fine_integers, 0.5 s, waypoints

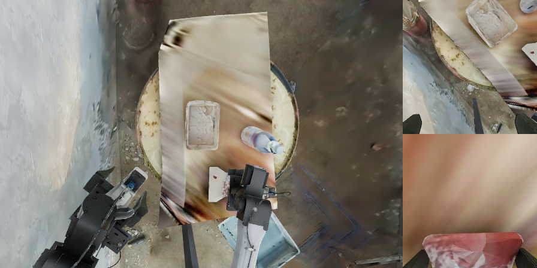R 417 -27 933, -1 -3 -100, -78 -62 3, 86. L 275 263 1183, 50 0 -86, -1 -100 0, 92. Camera 476 296 1850, 0 -13 -99, 65 -76 10
41703,-2750,93276,28019,-13562,-3,8596,27516,26336,118337,30329,-203,8188,9220

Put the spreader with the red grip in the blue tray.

41723,-4137,96990,28317,-13709,556,4480,27523,26336,118344,30328,-207,8194,9220
